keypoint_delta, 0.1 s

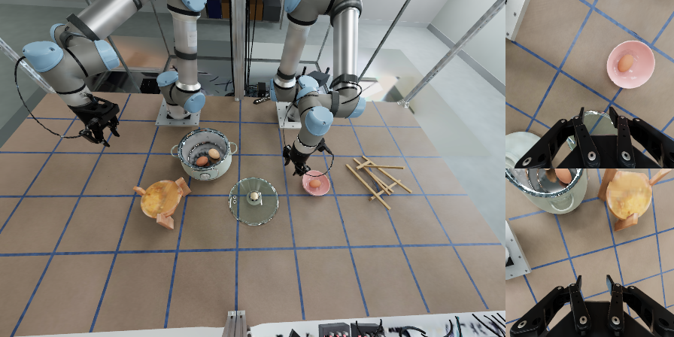R -533 582 455, -3 99 -10, -23 -10 -97, 56. L 211 670 396, -2 100 3, 55 3 -83, 56. Camera 807, 5 86 50, 100 -6 0

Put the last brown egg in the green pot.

R500500500499499496501500505 L605512482490501502511500504
